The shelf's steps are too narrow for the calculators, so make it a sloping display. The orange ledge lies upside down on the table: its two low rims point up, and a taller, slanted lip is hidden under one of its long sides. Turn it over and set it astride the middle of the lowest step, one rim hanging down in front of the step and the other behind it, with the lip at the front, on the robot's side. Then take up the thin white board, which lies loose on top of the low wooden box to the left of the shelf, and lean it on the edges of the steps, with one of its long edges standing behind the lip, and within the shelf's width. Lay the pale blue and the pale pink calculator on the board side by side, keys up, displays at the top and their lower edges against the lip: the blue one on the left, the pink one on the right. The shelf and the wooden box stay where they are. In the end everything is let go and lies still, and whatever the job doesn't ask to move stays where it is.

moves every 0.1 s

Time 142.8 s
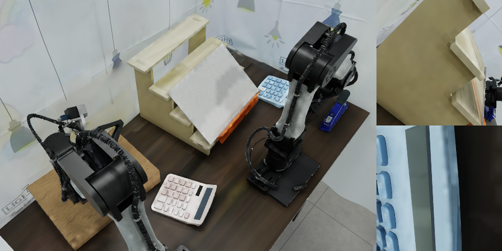C551 R588715454467582546566555449041 L455679402555503584556425465014

R499499504
R499499503
R500499502
hold
hold
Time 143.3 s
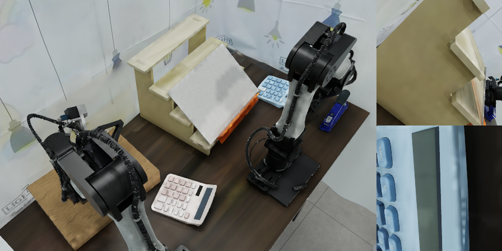C551 R587715454467582547566555449041 L455679402555503584556425465014

hold
R500499501500500500460
R500499501500500500460
R500500500500500500478
R503502498498500497480
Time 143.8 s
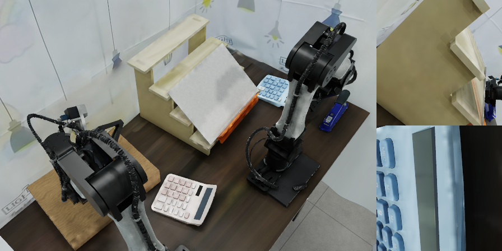C551 R587715455465580548565558450020 L455679402555503584556425465014

R503502498498500497480
R503502498498500498480
R497495495495501501490
R492488492492502504490
R495470500493500502490
R497454506495499500490
R500439511502496493490
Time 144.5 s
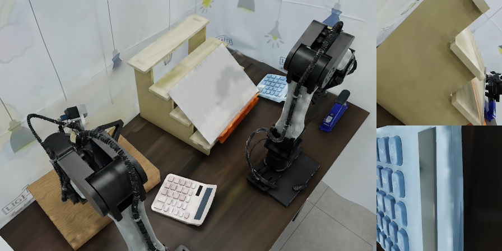C551 R587708457467584543568553450018 L455679402555503584556425465014

R502431511508494487482
R497422506517488480482
R494416501524483473482
R490419498526477469490
R487422499526473468490
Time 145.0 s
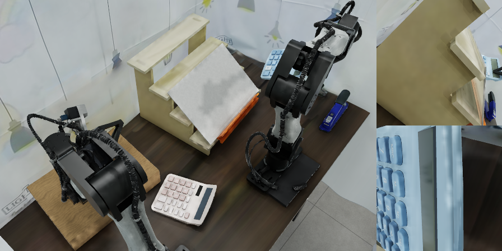C551 R587682458487582556589535471018 L455679402555503584556425465014

R482429501524469468490
R476434500523466468490
R467438497522463469490
R460439494522461470490
R454445490521459471490
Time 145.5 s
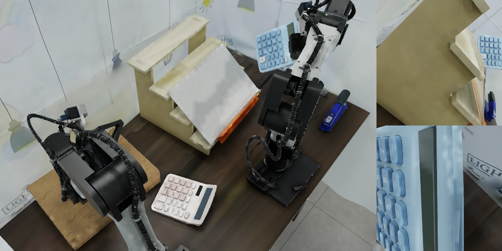C551 R578663457489572568599499516018 L455679402555503584556425465014

R449450486520458473490
R445457480518456475490
R444461476517455476490
R447464471517454477490
R449467467516454478490
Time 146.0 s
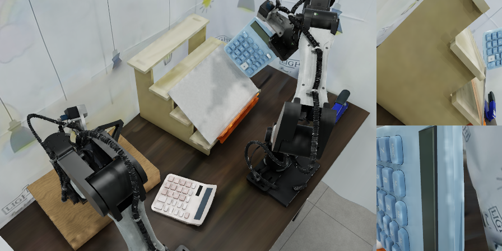C551 R558653450472568568570466563018 L455679402555503584556425465014

R453471465515454480490
R454474464514453481490
R460481464512453481490
R463486463511453482490
R469492462510453482490
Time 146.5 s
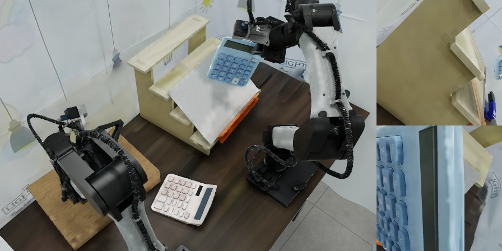C551 R542649437454571553511446583018 L455679402555503584556425465014

R473498462508454482490
R475500464508453484490
R475500465509452486490
R483502468510460490490
R490503471511467493490
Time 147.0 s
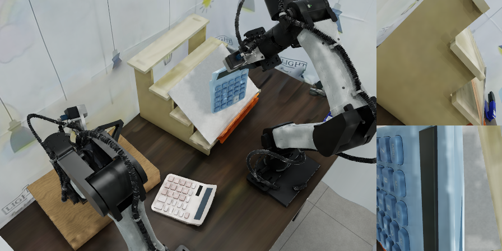C551 R534652425448580529453444569018 L455679402555503584556425465014

R492508478506476493490
R490514483500481491490
R482518493492485490490
R477519504488490488490
R479518509487495491490
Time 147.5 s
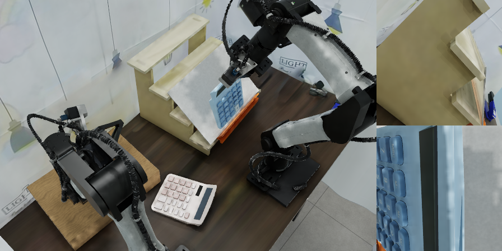C551 R528660423458590513428458556018 L455679402555503584556425465014

R484510507491498495490
R491496503497501502490
R495488499501502506490
R494487498501502507490
R494487498501501507490
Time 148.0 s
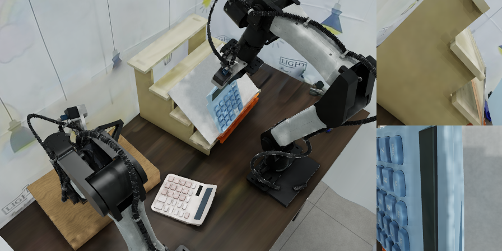C551 R527664425464593507425467558018 L455679402555503584556425465014

R494487498501501507490
R493487498501501507490
R494488497500501507490
R495491497500500506490
R496494497499500504490
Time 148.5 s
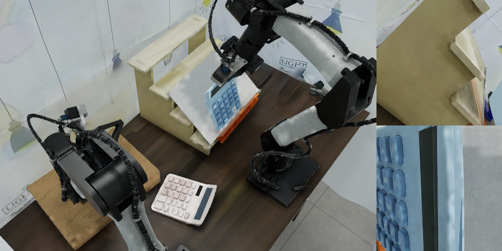C551 R526661424460591508427463558018 L455679402555503584556425465014

R497497498
R498499499
hold
hold
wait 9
R497507504498501496490
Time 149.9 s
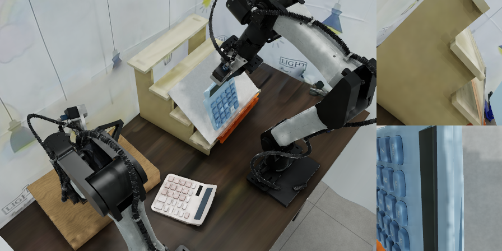C551 R525661424459591508428463558018 L455679402555503584556425465014

R493513507496502493490
R488520510493502489490
R485524512492501486490
R483526514491501485490
R483525514492501485490
